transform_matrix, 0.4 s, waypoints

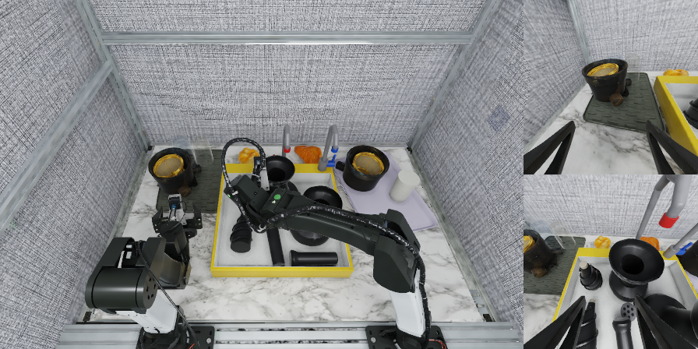R 371 80 201, 85 0 -52, 2 -100 3, 65. L 351 343 113, 95 24 -18, 22 -97 -12, 93. Camera -132 76 862, 64 0 -77, 0 -100 0
right matrix: 0.521 0.017 0.853 0.371 0.030 -1.000 0.002 0.080 0.853 0.025 -0.521 0.201; gripper: 0.065
left matrix: 0.203 0.220 0.954 0.351 -0.074 -0.968 0.239 0.343 0.976 -0.119 -0.180 0.113; gripper: 0.093

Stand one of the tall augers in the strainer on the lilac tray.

right matrix: 0.511 0.025 0.859 0.394 0.030 -0.999 0.012 0.139 0.859 0.020 -0.511 0.163; gripper: 0.064
left matrix: 0.202 0.220 0.954 0.351 -0.074 -0.968 0.239 0.343 0.977 -0.119 -0.179 0.113
